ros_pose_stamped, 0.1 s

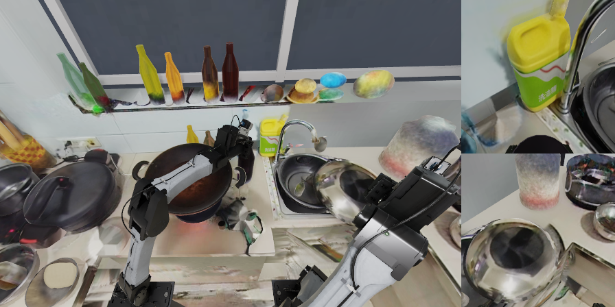R 144 -453 399, 57 -70 -43, -77 -64 1, 69. L 500 -116 247, 72 -58 -38, -62 -78 0, 29. Camera -104 -49 812, 69 1 -72, -1 -100 -3
right_pose: {position: {x: 0.1441, y: -0.4533, z: 0.3986}, orientation: {x: 0.766, y: -0.359, z: 0.482, w: 0.229}}
right_gripper: {position: 0.0691}
left_pose: {position: {x: 0.5000, y: -0.1163, z: 0.2468}, orientation: {x: 0.785, y: -0.273, z: 0.525, w: 0.185}}
left_gripper: {position: 0.0295}

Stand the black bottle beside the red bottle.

right_pose: {position: {x: 0.1443, y: -0.4532, z: 0.3985}, orientation: {x: 0.767, y: -0.358, z: 0.482, w: 0.229}}
right_gripper: {position: 0.0695}
left_pose: {position: {x: 0.5104, y: -0.0923, z: 0.3044}, orientation: {x: 0.767, y: -0.253, z: 0.562, w: 0.180}}
left_gripper: {position: 0.0168}
